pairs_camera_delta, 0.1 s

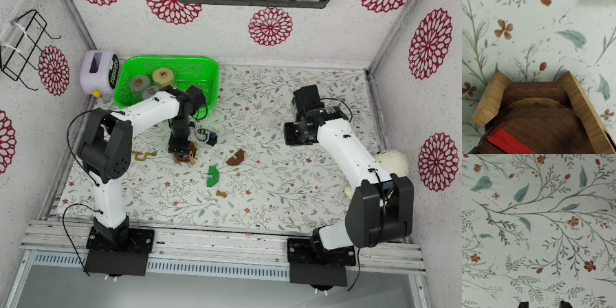R 200 -51 894, -5 10 99, 100 -8 6, 22. L -163 -21 977, -7 52 85, -10 85 -52, 75. Camera 912, 0 -48 -88

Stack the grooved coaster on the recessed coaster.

R: rotation rx=-0.1 ry=+0.0 rz=+0.0 grip=+1 | L: position x=+3 y=-5 z=+0 rotation rx=+1.3 ry=+0.5 rz=-0.3 grip=-7
